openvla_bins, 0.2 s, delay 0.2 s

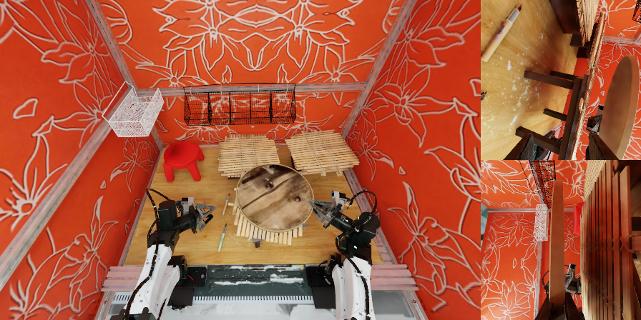R 275 166 746, -75 -49 44, 3 65 76, 9. L -122 220 811, 78 -18 60, 22 -81 -54, 49. Camera 909, -3 -66 -75

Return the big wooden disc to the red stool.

128 128 128 128 128 128 0 138 125 118 135 147 135 149
